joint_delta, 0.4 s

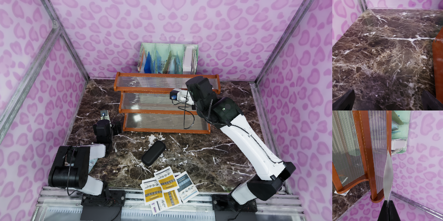R joints 41 91 109 -57 35 -65, 371 -112 382, 85 -2 -53, 53 -1 85, 1. L joints -1 89 24 34 -15 -3, 372 346 62, 81 25 -53, 24 -97 -9, 90. Camera -97 1 973, 52 2 -85, 4 -100 -1

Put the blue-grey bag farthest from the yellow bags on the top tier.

R469540516555467455499
